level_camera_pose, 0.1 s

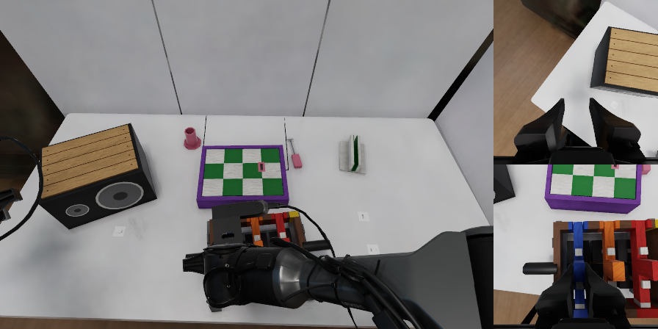R -31 549 194, -3 91 41, 99 -1 11, 16. L -464 456 225, -25 89 39, 84 0 54, 43. Camera 637, 0 79 61, 100 0 0
R492637298497591541599499511016 L384614306475589539584500554043

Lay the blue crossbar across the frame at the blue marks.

R492637298497591541599499510000 L384614306475589539584499554044
